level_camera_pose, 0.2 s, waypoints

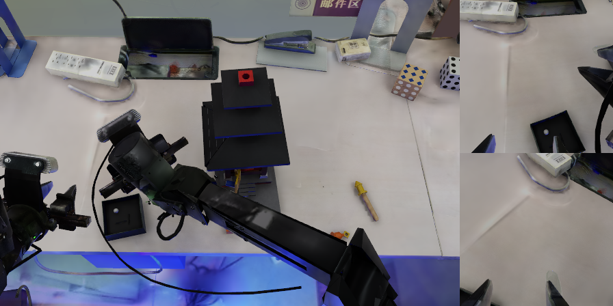R -187 691 381, -44 61 66, 81 -5 59, 37. L -288 636 286, 13 58 81, 99 0 -16, 42. Camera 862, -1 88 48, 100 1 0
R453673345456561566581495559037 L428659321513558581599500484042

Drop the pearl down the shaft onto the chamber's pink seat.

R449681343454564562578496562036 L428659321513558581599500484043
